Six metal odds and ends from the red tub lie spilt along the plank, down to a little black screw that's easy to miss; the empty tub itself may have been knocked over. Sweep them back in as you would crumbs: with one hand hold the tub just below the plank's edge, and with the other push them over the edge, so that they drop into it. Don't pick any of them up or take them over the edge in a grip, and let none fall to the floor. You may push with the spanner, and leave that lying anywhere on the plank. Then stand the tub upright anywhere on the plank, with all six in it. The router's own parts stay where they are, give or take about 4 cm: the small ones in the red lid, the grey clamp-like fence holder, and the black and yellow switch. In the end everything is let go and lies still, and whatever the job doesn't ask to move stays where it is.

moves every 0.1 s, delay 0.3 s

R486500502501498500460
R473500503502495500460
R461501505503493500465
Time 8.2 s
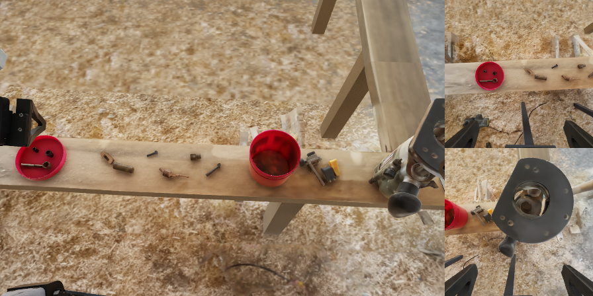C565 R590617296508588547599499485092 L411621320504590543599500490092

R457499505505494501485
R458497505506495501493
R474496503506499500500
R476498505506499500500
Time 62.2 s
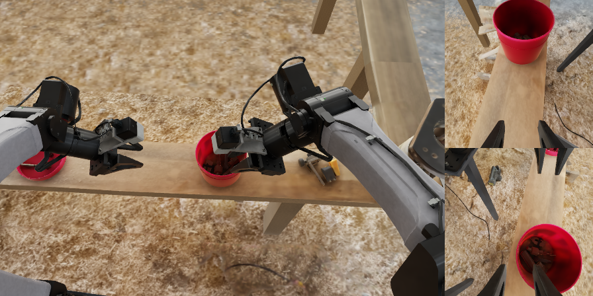C565 R500655315431572493485495599030 L451669325572569508512499401037

hold
hold
hold
hold
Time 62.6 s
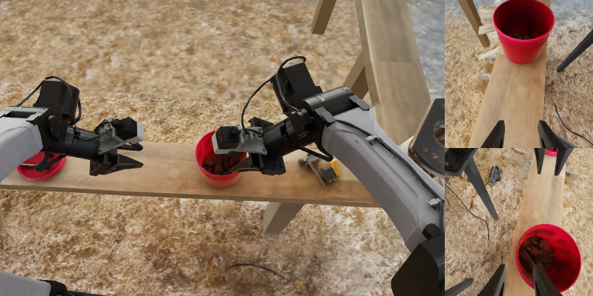C565 R500655315431572493485495599030 L451669325572569508512499401037

hold
hold
hold
hold
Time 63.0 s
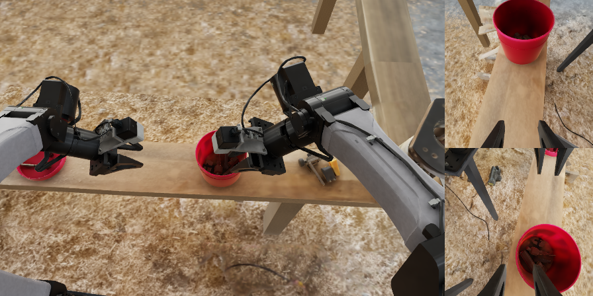C565 R500655315431572493485495599030 L451669325572569508512499401037

hold
hold
hold
hold
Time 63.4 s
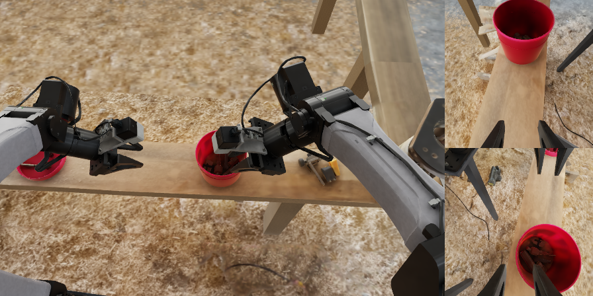C565 R500655315431572493485495599030 L451669325572569508512499401037

done
